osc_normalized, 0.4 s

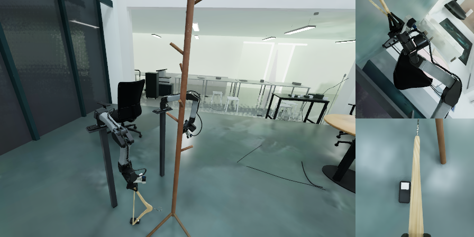R 337 -242 436, 24 28 -93, 77 -64 1, 12. L 270 298 703, 24 -92 -32, 71 -6 70, 59. Camera 1148 -680 1417, -63 67 -38, 71 70 5

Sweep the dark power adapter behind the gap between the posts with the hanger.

[0.014, 0.044, -0.008, 0.011, 0.008, -0.014, 1.00, 0.000, 0.000, 0.000, 0.000, 0.000, 0.000, -0.29]
